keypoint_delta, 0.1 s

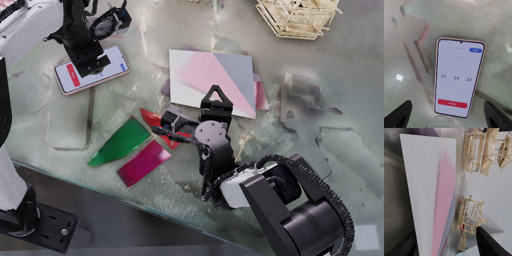R 127 818 341, 6 34 94, 3 -94 33, 69. L -158 788 433, 7 99 15, 50 10 -86, 93. Camera 862, 9 94 31, 100 -10 0

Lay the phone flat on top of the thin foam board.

R502501500501460513498540485 L506502504490502492502497508
